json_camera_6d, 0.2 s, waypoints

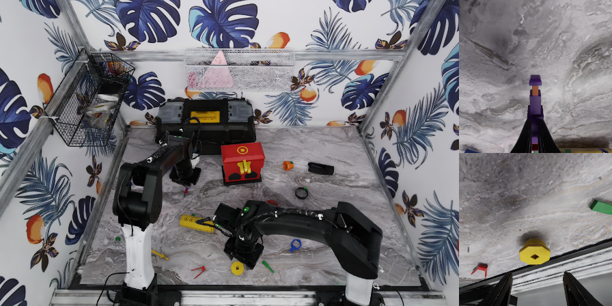R 34 341 802, -12 79 61, 85 39 -34, 56. L -160 123 985, 0 60 80, 96 22 -16, 8. Camera 900, 0 -63 -78
{"right": {"position": [0.034, 0.341, 0.802], "rotation": [0.507, -0.480, 0.716, 0.854, 0.391, -0.343], "gripper": 0.056}, "left": {"position": [-0.160, 0.123, 0.985], "rotation": [0.271, -0.769, 0.578, 0.962, 0.219, -0.160], "gripper": 0.008}}

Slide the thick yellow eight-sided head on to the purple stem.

{"right": {"position": [0.030, 0.355, 0.813], "rotation": [0.496, -0.474, 0.728, 0.859, 0.392, -0.330], "gripper": 0.055}, "left": {"position": [-0.160, 0.123, 0.985], "rotation": [0.271, -0.769, 0.578, 0.962, 0.219, -0.160], "gripper": 0.000}}
